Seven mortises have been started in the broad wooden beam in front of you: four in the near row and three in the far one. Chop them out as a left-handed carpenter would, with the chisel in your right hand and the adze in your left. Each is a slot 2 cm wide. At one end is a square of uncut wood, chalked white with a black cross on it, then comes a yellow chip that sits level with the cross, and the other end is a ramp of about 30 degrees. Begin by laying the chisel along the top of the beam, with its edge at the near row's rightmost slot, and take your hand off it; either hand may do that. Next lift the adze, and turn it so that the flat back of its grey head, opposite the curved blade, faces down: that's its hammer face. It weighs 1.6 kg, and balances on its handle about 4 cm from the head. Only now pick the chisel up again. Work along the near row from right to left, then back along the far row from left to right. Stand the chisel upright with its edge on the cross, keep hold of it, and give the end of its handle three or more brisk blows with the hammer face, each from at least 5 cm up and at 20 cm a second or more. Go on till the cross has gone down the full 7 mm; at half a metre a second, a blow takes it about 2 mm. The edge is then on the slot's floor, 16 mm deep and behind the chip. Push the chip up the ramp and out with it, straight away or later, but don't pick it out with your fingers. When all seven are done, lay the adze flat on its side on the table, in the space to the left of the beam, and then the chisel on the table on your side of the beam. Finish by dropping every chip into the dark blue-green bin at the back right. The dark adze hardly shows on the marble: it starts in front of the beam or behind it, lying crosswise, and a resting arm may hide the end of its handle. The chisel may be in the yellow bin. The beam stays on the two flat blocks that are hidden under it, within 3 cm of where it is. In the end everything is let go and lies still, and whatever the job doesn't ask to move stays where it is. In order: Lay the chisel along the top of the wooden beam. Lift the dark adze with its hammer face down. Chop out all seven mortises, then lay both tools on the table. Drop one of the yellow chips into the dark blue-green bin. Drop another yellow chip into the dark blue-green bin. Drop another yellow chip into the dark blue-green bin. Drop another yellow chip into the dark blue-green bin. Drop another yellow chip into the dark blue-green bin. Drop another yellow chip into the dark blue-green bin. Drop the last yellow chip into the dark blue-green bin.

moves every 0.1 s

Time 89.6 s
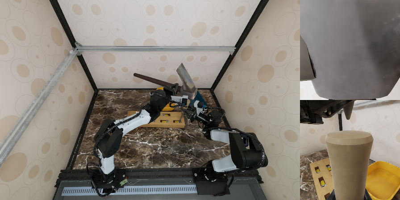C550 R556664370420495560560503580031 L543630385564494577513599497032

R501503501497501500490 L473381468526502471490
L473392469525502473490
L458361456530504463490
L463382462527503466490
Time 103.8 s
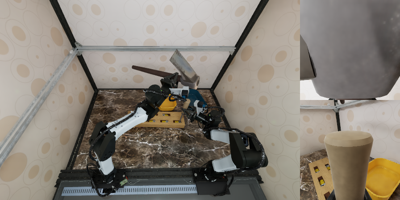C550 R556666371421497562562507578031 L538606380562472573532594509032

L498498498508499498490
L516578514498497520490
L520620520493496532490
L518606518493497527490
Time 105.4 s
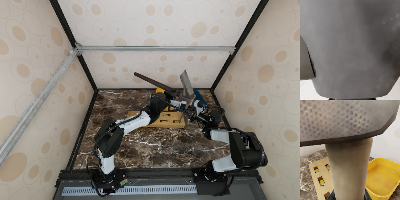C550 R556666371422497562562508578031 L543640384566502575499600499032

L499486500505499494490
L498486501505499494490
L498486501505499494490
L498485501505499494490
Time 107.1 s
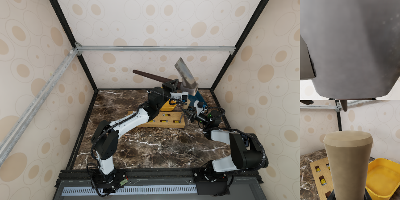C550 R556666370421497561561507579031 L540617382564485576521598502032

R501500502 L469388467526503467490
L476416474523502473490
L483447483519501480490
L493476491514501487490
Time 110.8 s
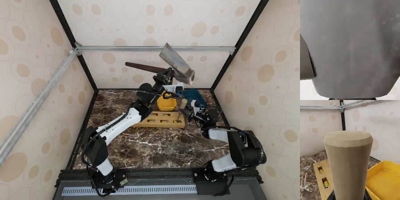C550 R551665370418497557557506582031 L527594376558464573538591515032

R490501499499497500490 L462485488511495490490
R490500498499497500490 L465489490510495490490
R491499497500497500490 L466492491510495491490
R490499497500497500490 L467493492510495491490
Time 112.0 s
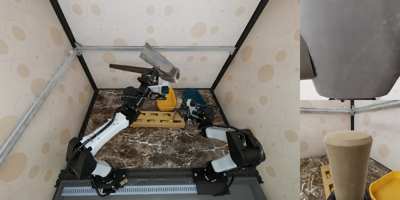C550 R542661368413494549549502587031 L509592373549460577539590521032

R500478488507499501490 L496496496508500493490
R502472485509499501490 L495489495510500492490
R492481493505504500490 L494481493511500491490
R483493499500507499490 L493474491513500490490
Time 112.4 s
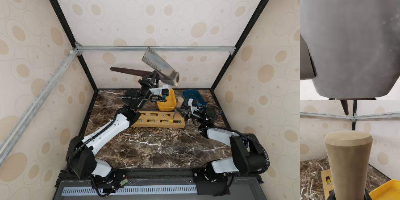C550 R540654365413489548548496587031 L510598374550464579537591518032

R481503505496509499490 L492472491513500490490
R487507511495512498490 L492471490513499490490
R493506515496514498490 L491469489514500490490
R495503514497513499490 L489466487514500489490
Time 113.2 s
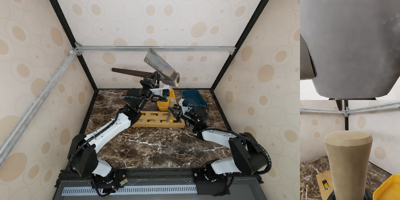C550 R531658368419495559559502581031 L511601376551467579535592516032

R501508506500504499490 L487460483515500488490
R501507504501503499490 L487460483515500488490
R502503502502502499490 L487460482515500488490
R502499500503502500490 L487461483515500488490
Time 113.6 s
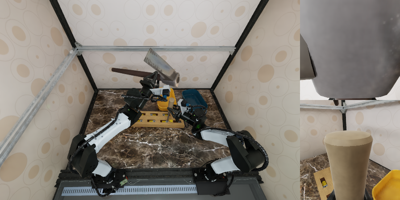C550 R531661369421497561561503579031 L511601376551467579535592516032

R502496499503502500490 L487460483515500488490
R502496499503501500490 L487461483515500488490
R502496499503501500490 L487461483515500488490
R503496499503501500490 L487461483515500489490
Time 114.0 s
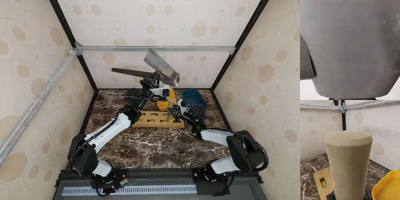C550 R531661369421497561561503579031 L511601376551467579535592516032

R502496499503501500490 L487461483515500489490
R502497499 L487461483516500489490
R502497499 L487461483515500489490
R502498498 L487461483515500489490
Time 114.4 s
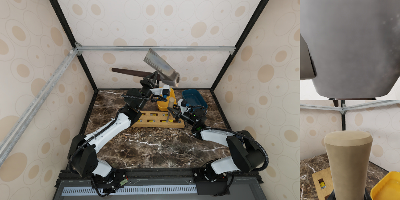C550 R531660369421496561561501579031 L511601376551467579535592516032

R502500498 L487461483515500489490
L487461483515500489490
L487461483515500489490
R501497500 L487461483515500489490
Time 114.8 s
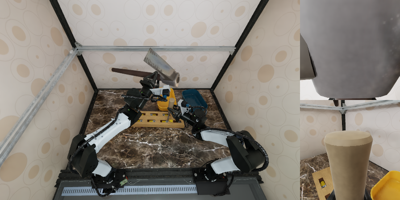C550 R531660369421496561561501579031 L511601376551467579535592516032

R501498500 L487461483515500489490
L487461483515500489490
L488462483515500489490
L487462483515500489490
L487462483515499489490
R499501499 L487462484515499489490
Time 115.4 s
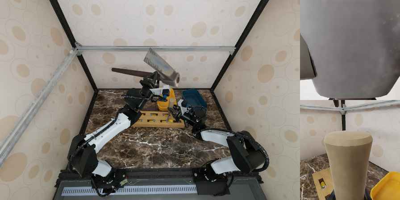C550 R532660369421496561561501579031 L511600376551467579536592516032

R499501499500500501490 L488463484515499489490
R500501499 L488464485515500489490
L488465485514500489490
L489465485514500489490
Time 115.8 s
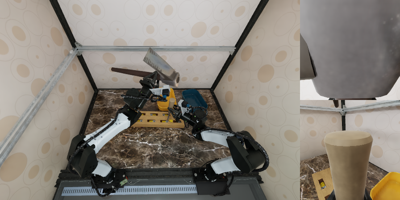C550 R532660368421495562562500579031 L511600376551466579536592517032

L489465485514500489490
R499502500 L489465485514500489490
R499502500 L489465485514500489490
R499503500 L488465485514500489490
R499503500 L488465486514500489490
R499502500 L488465486514500489490
R499502500 L489465485514500489490
R499502500 L489465485514500489490
R499502500 L489465485514500489490
R499502500 L488465486514499489490
R499502500 L488465486514499489490
R499502500 L488465486514499489490
L488465486514499489490
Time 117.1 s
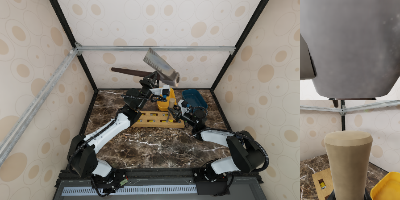C550 R532660368422495562562501579031 L511600376551466579536592517032

L488465486514499489490
L488465486514499489490
L487465486514500489490
L488465486514500489490
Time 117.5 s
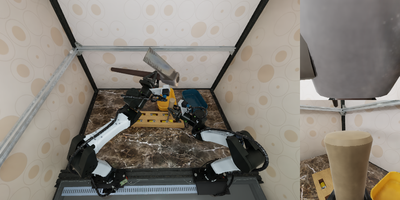C550 R532660368421495562562501579031 L510600376550466579535592517032

L489466486514500489490
L490466485514501489490
L489466485514500489490
L489467486514500489490
L489467485514500489490
R500503501 L488467486514500489490
R499506501 L489467486514500489490
R499506501499500500490 L489467486514500489490
R499506501498500499490 L489467485514500489490
R500504502 L489467486514500489490
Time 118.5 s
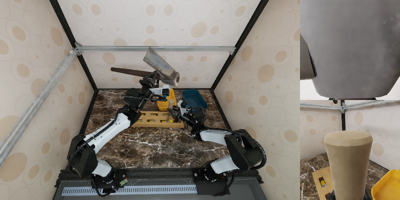C550 R531662369421496562562502579031 L510599376550466579536592517032

R500504502 L489467486514500489490
R500506503498500499490 L489466486514500489490
R500507503 L489466485514500489490
R500505502 L489466486514500489490
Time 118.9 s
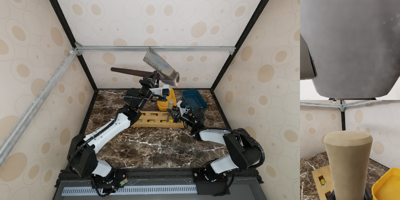C550 R531664369421497562562502579031 L510599376550466579536592517032

R500507503498500499490 L488466486514500489490
R500510503497500498490 L488466486514500489490
R500510503496500498490 L489466485514500489490
R499513503496500498490 L489466485514500489490
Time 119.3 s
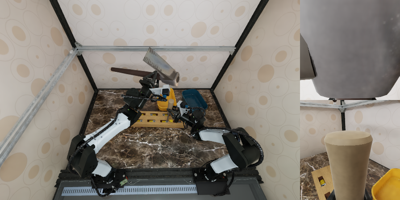C550 R531664369421496562562502579031 L510599376550466579536592517032

R499516504495500497490 L489466485514500489490
R499517504495500497490 L488466486514500489490
R500500500500500500490 L488466486514500489490
L488466486514500489490
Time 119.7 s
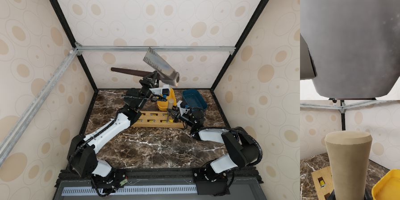C550 R531664370421495562562502579031 L510599376550466579536592517032

L489466485514500489490
L489466485514500489490
L503511503506498502490
L522599525490495526490
L522598524490495525490
L525640528482496534490
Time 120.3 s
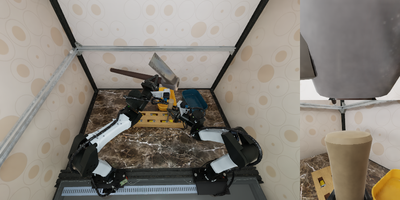C550 R531664370421495562562502579031 L513613379552477582521597513032

L520614522485497526490
L511571510492499516490
L504520501502499504490
L501488497511500499490
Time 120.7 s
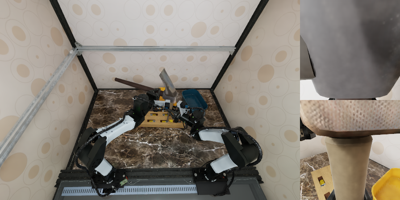C550 R531665370422496562562503579031 L516639384553505585502600493032

L501488497511500499490
L501488497511500499490
L500489497510500498490
L500490497509500497490
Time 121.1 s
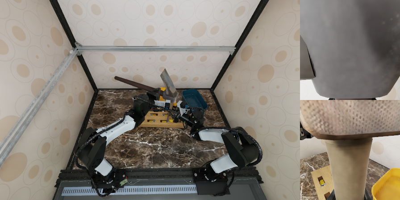C550 R531665370422496562562503579031 L516638383553503585499600497032

L500491497508500496490
L500491498507500496490
L500491498506500496490
L500491499505500497490
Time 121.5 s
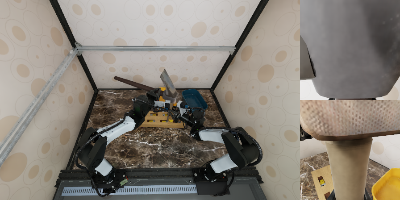C550 R531665370421496562562503579031 L516638383553500585500600499032

L495441492513501484490
L477351469528505459490
L477353469528505459490
L477356470528504461490
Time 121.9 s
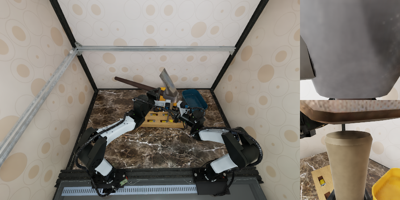C550 R531665369421497562562503579031 L516636383553499585504600499032

L476360470528504463490
L475368471528503465490
L476375473527503467490
L476380474526503468490
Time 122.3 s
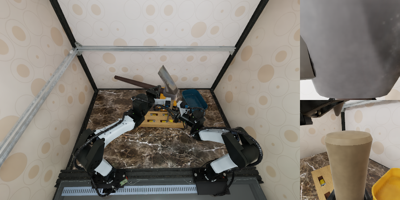C550 R531665369421497562562503579031 L516630382554494584509600501032

L477384475526502469490
L479393476525502472490
L467364461532504463490
L471387466529503468490
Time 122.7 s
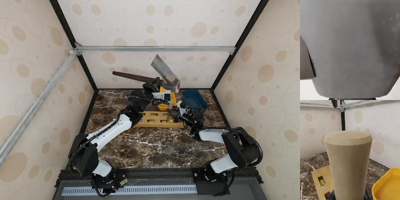C550 R531665369421497562562503579031 L513612378553480583523597508032

L477414471525502474490
L484443479521501481490
L492469489516500487490
L498487498511500492490
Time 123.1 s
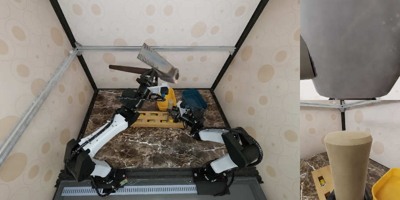C550 R531665369421497562562503579031 L507590371548457577542588522032

L501497503508499495490
L502498503507499495490
L502497502508500495490
L499493499508500495490
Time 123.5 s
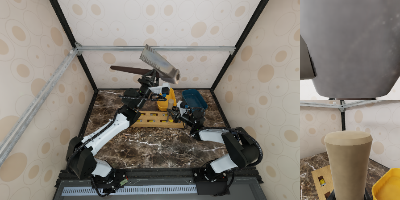C550 R531665369421497562562503579031 L509593373549460577541589521032

L494485494510499493490
L490476487512500492490
L487469483513500490490
L486467482514500490490
